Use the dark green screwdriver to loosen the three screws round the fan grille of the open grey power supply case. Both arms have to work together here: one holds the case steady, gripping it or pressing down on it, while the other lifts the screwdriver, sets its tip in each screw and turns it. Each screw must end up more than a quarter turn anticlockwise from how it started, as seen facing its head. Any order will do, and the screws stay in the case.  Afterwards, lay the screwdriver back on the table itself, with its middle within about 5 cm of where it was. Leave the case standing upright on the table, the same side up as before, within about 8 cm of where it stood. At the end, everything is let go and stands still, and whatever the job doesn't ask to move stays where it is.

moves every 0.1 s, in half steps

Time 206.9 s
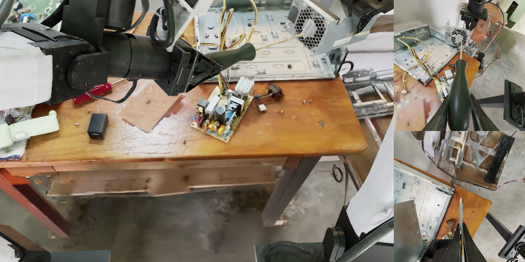C556 R578593372519598510544500410003 L513589340580544540553479418033

L501468497505504493490
L501474497506504495490
L501480497504502495490
L499490498
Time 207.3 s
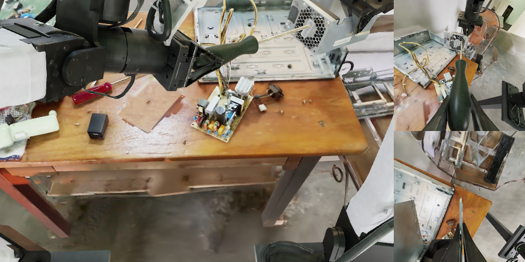C556 R578594372519598510544500410003 L514586340582541540551479416033

hold
hold
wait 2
L500502500512500505490
L500502500522500511490
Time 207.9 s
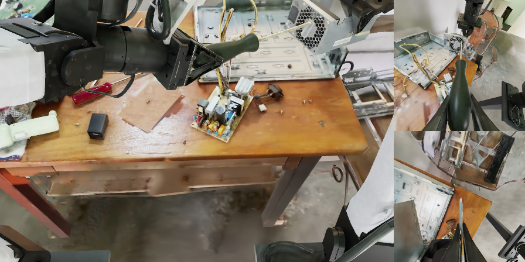C556 R578594372519598510544500410003 L514584340582540540551481416033

L500508500548498527490
L499518498569498543490
L497534495590496557490
L490550498601490570490
